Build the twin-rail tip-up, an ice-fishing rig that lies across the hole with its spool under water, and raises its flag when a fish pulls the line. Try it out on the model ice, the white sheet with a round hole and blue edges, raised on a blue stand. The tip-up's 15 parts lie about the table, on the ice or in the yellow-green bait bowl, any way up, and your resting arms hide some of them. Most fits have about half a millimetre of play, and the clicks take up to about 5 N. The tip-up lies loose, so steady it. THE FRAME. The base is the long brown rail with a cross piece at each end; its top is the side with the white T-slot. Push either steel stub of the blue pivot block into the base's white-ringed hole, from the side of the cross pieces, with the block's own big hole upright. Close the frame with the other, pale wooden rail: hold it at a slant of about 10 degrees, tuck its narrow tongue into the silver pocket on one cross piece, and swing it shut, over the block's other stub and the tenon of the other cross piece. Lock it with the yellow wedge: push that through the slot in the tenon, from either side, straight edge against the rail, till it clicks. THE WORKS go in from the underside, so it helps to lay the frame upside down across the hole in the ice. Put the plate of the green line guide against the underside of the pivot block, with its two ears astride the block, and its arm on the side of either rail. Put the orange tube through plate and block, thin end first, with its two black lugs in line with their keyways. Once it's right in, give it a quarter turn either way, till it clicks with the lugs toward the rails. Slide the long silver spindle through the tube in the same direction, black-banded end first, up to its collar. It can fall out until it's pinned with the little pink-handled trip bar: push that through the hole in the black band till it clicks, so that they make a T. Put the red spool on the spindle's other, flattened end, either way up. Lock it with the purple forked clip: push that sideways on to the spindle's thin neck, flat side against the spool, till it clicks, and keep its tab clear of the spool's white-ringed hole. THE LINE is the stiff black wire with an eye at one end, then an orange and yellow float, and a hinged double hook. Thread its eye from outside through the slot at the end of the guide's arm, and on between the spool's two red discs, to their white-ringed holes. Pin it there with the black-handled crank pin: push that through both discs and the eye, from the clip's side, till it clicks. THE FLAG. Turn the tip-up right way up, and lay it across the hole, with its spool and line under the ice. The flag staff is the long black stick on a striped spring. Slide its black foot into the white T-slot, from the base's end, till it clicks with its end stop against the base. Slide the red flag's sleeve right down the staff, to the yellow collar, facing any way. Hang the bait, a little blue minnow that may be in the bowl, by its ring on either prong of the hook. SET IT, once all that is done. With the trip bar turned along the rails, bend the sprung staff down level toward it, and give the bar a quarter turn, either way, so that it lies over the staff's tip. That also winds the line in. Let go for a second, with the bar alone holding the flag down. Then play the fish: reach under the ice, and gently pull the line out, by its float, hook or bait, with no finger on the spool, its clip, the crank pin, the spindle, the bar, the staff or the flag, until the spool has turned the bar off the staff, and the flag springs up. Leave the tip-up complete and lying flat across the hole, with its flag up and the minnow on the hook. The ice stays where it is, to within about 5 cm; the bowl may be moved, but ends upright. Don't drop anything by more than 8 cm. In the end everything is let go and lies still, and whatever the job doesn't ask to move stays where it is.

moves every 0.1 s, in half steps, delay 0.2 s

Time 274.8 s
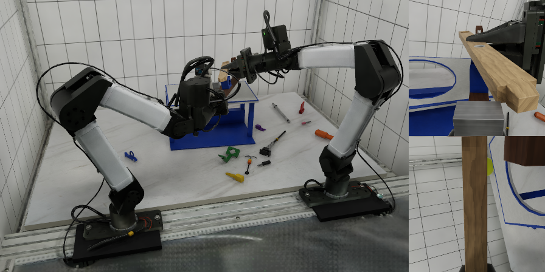C529 R513597539411530535526595486012 L510603508531502595592476470024

R501500506 L494492501501498494490
R501500506 L494490501501498494490
R499500504 L494490501501498494490
L494490501501498494490
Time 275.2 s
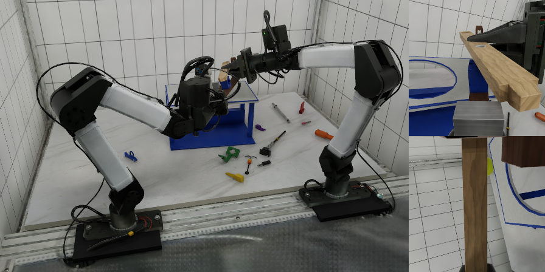C529 R513597539411530535526595485012 L510603509531502595592476470024

L494490501501498494490
L494490499501498494490
L496490499501498494490
L494492501501498494490
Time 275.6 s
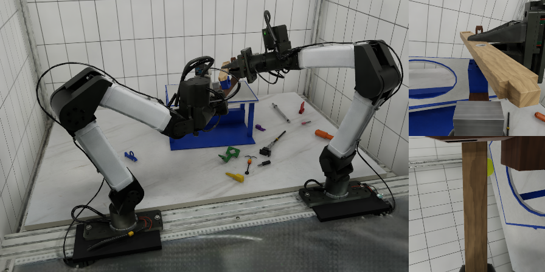C529 R513597539411529535525596485012 L510603509531502595592476470024

L494490501501498494490
L494490501
R500504502 L496490499
R500504502 L496490499
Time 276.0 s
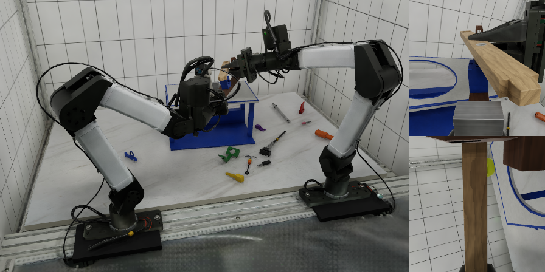C529 R513597539411529535525596485012 L510603509531502595592475470024

R500504502 L496490499
L494490501
L494490501
L496490501
L496492499
L496492499
L496492499
L496492501
R505508495503504497490 L492480500506496491490
R510516490508506494490 L489466502509496486490
R514528491502506490490 L487454501512494482490
R516538491495506487490 L483442502515492477490
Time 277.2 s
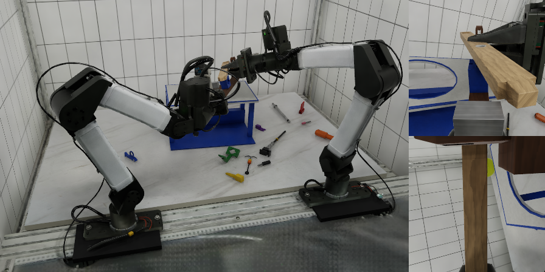C529 R513597539411528536525596486012 L510604509531502595592475471024

R514550493487506485490 L481430502519492471490
R516562491481506483490 L477422503522490468490
R516564491479506483490 L477422501522490468490
R516566491479506483490 L477424501519490469490
